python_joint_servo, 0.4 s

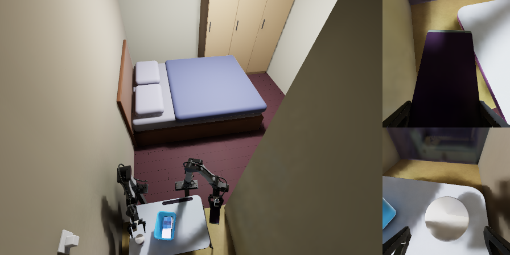R joints 9 89 22 41 -6 -3, 378 -155 86, 87 24 -43, 26 -97 -1, 92. L joints 66 94 46 -27 46 70, 230 453 66, 73 -12 -67, -17 -99 0, 80. Camera 714 210 1604, -67 6 -74, 9 100 0
right.servo_j([0.155, 1.553, 0.390, 0.715, -0.100, -0.044])
right.gripper.move(0.092)
left.servo_j([1.156, 1.638, 0.805, -0.476, 0.800, 1.217])
left.gripper.move(0.080)

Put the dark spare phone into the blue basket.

right.gripper.move(0.093)
left.servo_j([1.115, 1.443, 0.959, -0.795, 0.751, 1.112])
left.gripper.move(0.061)
